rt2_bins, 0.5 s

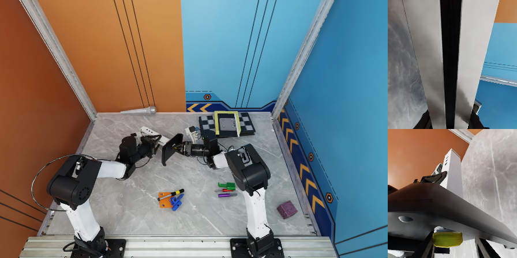R 400 21 122, 18 97 -17, 43 -23 -87, 48. L 450 107 132, 77 -59 -24, 20 -13 97, 34. Camera -126 -66 896, 64 0 -77, 0 -100 0

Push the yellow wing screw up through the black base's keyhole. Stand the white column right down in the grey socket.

0 121 119 128 128 128 127 119 127 127 128 128 128 126 198
